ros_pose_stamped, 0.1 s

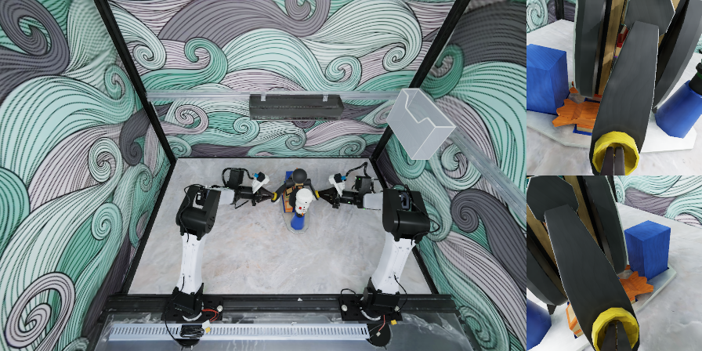R 437 -196 81, 33 92 -23, 90 -38 -21, 0. L 428 25 77, 8 -96 -28, -97 -14 20, 0. Camera -138 68 869, 66 -1 -75, 0 -100 0
right_pose: {position: {x: 0.4374, y: -0.1957, z: 0.0808}, orientation: {x: -0.687, y: -0.376, z: -0.467, w: 0.410}}
right_gripper: {position: 0.0000}
left_pose: {position: {x: 0.4285, y: 0.0253, z: 0.0773}, orientation: {x: 0.643, y: -0.474, z: 0.398, w: 0.450}}
left_gripper: {position: 0.0000}

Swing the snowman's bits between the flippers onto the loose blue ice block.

right_pose: {position: {x: 0.4278, y: -0.1952, z: 0.0789}, orientation: {x: -0.694, y: -0.371, z: -0.462, w: 0.409}}
left_pose: {position: {x: 0.4198, y: 0.0244, z: 0.0780}, orientation: {x: 0.641, y: -0.477, z: 0.399, w: 0.451}}
